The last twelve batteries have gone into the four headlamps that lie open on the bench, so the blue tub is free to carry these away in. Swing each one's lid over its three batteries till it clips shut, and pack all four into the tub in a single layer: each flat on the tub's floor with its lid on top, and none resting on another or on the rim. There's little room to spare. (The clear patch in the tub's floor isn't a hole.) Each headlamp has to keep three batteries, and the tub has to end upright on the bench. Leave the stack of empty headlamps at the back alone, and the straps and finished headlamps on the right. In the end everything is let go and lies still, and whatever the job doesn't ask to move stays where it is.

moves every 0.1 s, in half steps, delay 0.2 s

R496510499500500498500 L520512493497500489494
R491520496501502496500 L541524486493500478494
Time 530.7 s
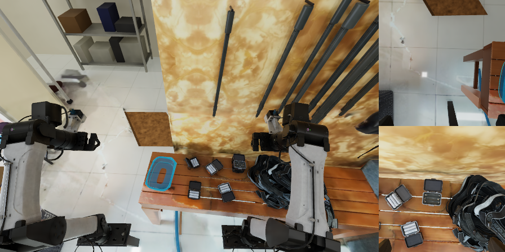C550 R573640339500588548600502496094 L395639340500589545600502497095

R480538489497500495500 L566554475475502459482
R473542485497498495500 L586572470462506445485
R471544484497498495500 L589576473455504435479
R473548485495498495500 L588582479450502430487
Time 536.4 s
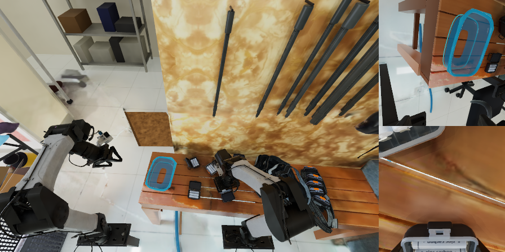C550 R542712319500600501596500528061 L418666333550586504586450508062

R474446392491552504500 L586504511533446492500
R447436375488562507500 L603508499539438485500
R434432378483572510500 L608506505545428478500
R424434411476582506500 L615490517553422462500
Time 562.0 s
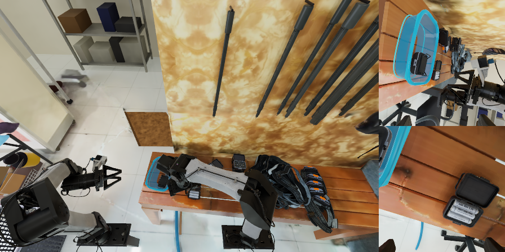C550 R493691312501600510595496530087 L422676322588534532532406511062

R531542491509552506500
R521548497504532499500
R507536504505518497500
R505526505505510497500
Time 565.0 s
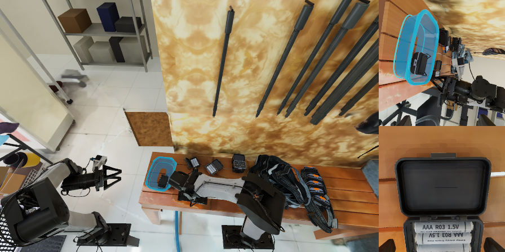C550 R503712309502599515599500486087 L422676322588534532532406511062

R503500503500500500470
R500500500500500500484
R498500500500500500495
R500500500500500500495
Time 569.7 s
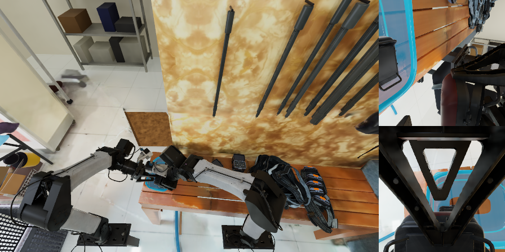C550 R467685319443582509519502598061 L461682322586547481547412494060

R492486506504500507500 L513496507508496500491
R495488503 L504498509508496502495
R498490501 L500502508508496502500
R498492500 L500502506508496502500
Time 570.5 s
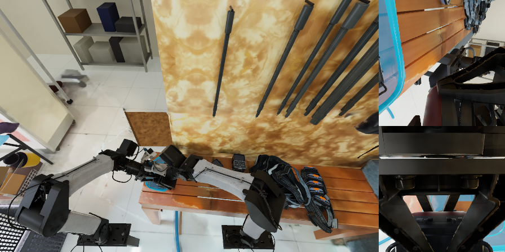C550 R465684320440580511519501598061 L465681322587546482545411492039

R503498495 L500502502502500500488
R503498495 L500502502502500500488
R503498495 L500502502502500500488
R503498497
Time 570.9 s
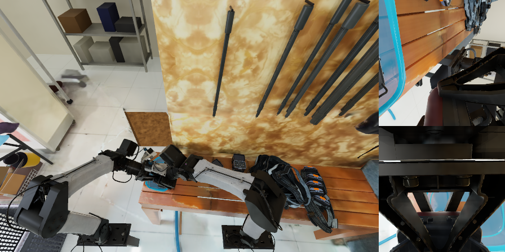C550 R466684321440579511519500598062 L465681322587546483546411491031

R503500497
L498504501
R501500496 L498504501
R501500496
hold
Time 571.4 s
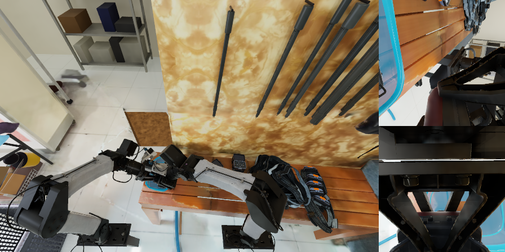C550 R466683320440579511519500598062 L465681322587546483545411491031

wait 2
R500500498500500500490 L498502500500500502515
L498502500500500502515
L500502498500500502512
R502508500
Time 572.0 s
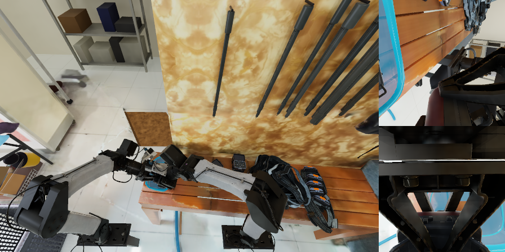C550 R466683320440579511519500598061 L465681322587547483546412491039

R502508500
R500508500
R502508500 L482494489496506499505
R502508500 L464488479494510500505
R503506505 L439472487494510500514
R509512504500502492490 L420462496493506502511
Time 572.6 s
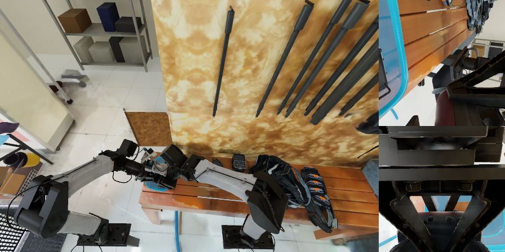C550 R465682320438578510518501598061 L464682321586548483547412489049

R513514505499504489490 L391460491496500507506
R514514503498504491490 L373460478499496512500
R528538497493504469490 L369472457494486515500
R540562489488504450490 L376476442492480515500
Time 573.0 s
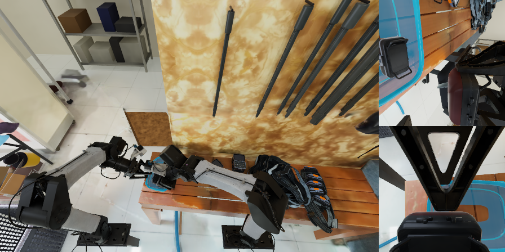C550 R465682319439578510518501598061 L450678324584552485551415490062

R521562507482502432490 L405482435496472516500
R500558525479502418490 L428490432497466514500
R448546543486498433490 L472498439499476510500
R419540550493494447490 L499502454501486504500
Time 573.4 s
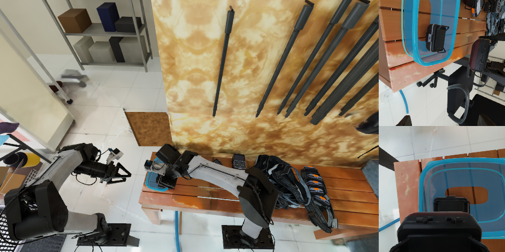C550 R468687322457590508522502598061 L428677319579561499561421500062

R456550520493494461490 L511498474498494500500
R500562494491494469490 L508494492497494495500
R536556472488496472490 L508488502498494493500
R527538476493496480490 L508488502498494493500
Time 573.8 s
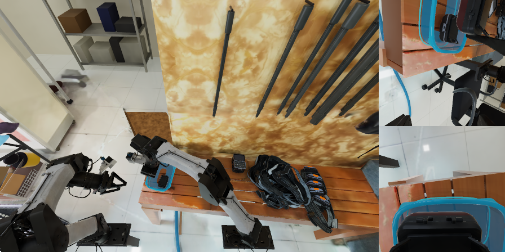C550 R453691333474596507522498598061 L426679311575566505566425503062

R513530483495496486490 L510488502498496493500
R508528485497496489490 L510486501498496491500
R506528485496494491490 L508486500498496491500
R506528485494494490490 L508488502498496491500
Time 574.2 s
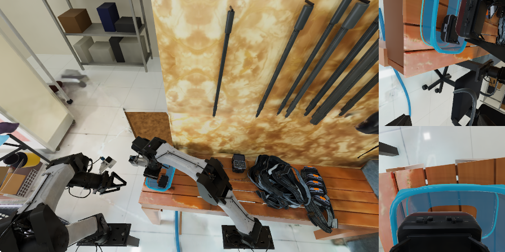C550 R456693331480598505522499598061 L426679311574567505567426504062

R506528485494496492490 L508488502500496494500
R505524489496496493490 L506490501
R503514495 L504494501
R500504498
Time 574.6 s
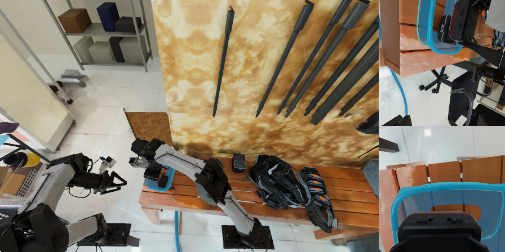C550 R457696330483599504521500598061 L426678311576565506565424505062

hold
hold
hold
R495506503501502502490
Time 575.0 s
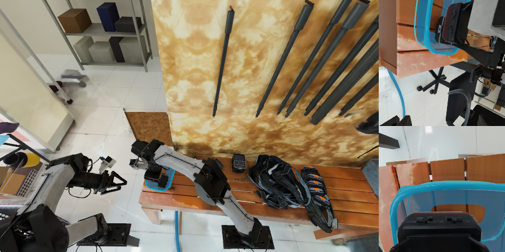C550 R457697329485599503520500598061 L427678311576564507564423506062

R493514504
R497522503
R500526502500502502490
R498518501
R493504504
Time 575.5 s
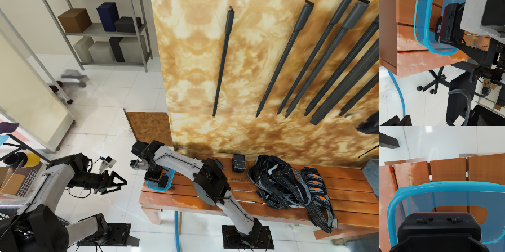C550 R457699329485599503520500598061 L427678311576564507564423506062

R490496506503502505490
R493496504
R493496504
R495498503
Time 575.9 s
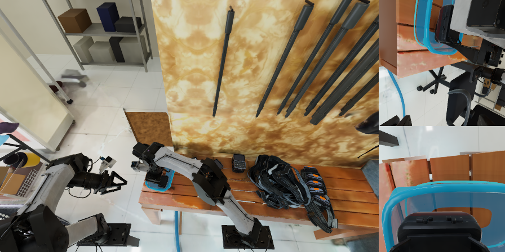C550 R458701329486599502520501598061 L427678311576564507564423506062

R498498501
hold
R495504503501502502490
R493510504503502505490
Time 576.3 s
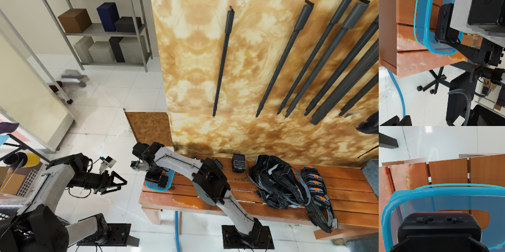C550 R457701329485599503520500598061 L427678311576564507564423506062

R495522505
R497532503500504502490
R494522500501502502490
R488512497503502505490
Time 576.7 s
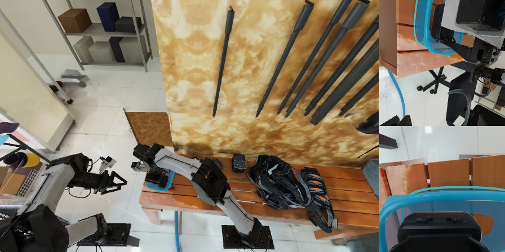C550 R457705329484599503520500598061 L427678311576564507564423506062

R491514494
R496512491
R500518494
R503524495500500500490
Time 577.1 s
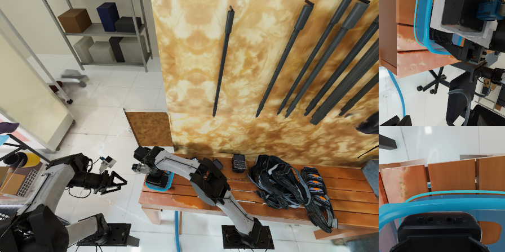C550 R457708328484599503520500598061 L427678311576564507564423506062

R502514499
hold
hold
hold
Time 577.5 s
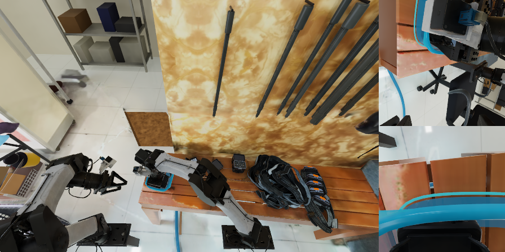C550 R458712327485599503520500598061 L427678311576564507564423506062

R498500500500502500514
R498500500500500500506
hold
hold
hold
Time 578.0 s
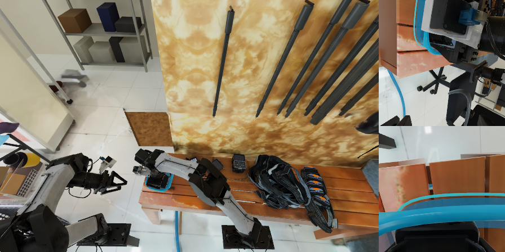C550 R457712328484599503520500598069 L427678311576564507564423506062

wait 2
R502480499
R500458500500500500500
R500446500
R498438501
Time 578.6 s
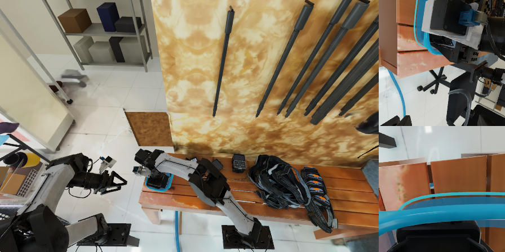C550 R458711327485599503520500598067 L427678311576564507564423506062

R505436497500500500500
R507426496
R496406507509496506506
R487392517515492512506
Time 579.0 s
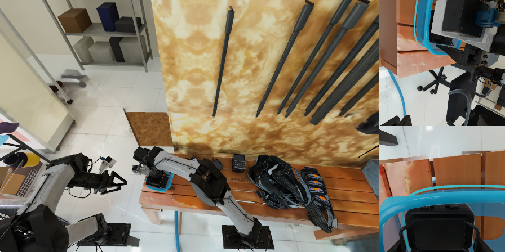C550 R458706327486599502520501598067 L427678311576564507564423506062

R502382499530480514500
R523378473540470512500
R551392437546460505493 L509508521501492504500
R556404423552456505493 L518518542501484511500
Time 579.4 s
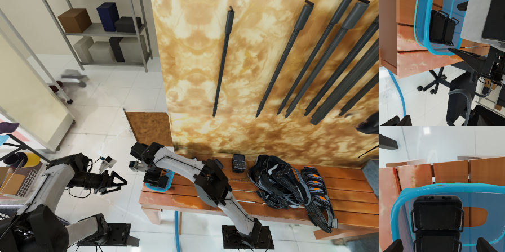C550 R457698328484599505518498598072 L427678311576564507564423506062

R564434419553456501493 L555522545512492517506
R569452423554458497500 L582528541521498524506
R571464421553462495500 L615526535527506523508
R574468420551464494500 L630522541532508520505
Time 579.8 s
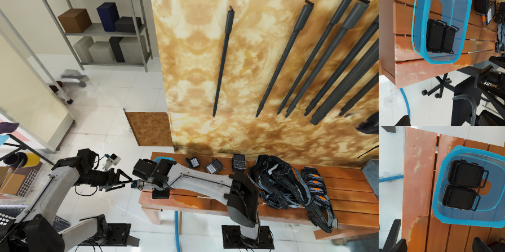C550 R470685310482596522493477597064 L433679314572569508569428500066

R565470422542468496500 L636518557532508520506
R560474426536472497500 L640516566532508520500
R539476450527482499500 L636516574533510525506
R528480470521490499500 L637510578539514524505
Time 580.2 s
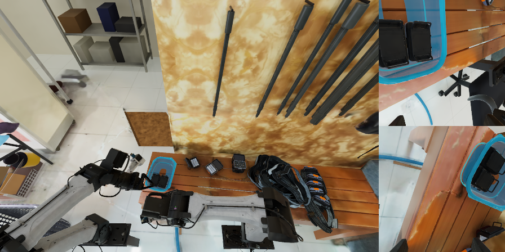C550 R482683292480591536469460586063 L456683313564577504575438477074

R516482496516500502500 L632512574541520527507
R510484509512504503500 L626522567538526530500
R509484515509506504500 L618528563534530535506
R507484512507504506500 L613530559532536537500
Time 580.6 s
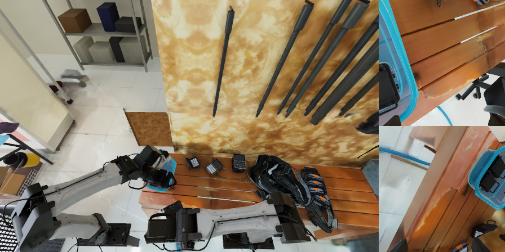C550 R486682285478589540461454580063 L478686320553585505578454458082

R505484512507504506500 L603534557529538542500
R505486512507504506500 L594542553526542546500
R502488509505502503500 L581548554523544549500
R500494506 L569554553519546554500
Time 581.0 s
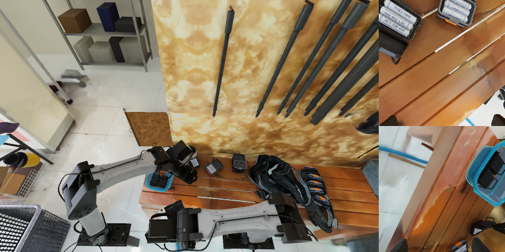C550 R487682285478588542462452579063 L501688328541591508574473438087

L587534565522538536500
L607514576526532519500
L562532549517522515500
L511560521508514518500
